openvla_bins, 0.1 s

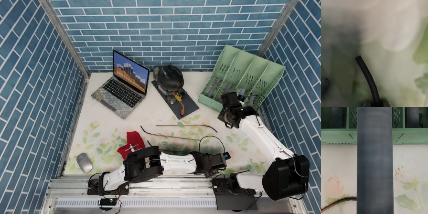R 352 57 877, 28 10 95, 84 46 -29, 16. L 265 304 886, 49 28 82, 36 80 -48, 9. Camera 935, -2 -51 -86

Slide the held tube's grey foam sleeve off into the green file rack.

136 118 136 124 126 128 0 128 128 128 128 128 128 72
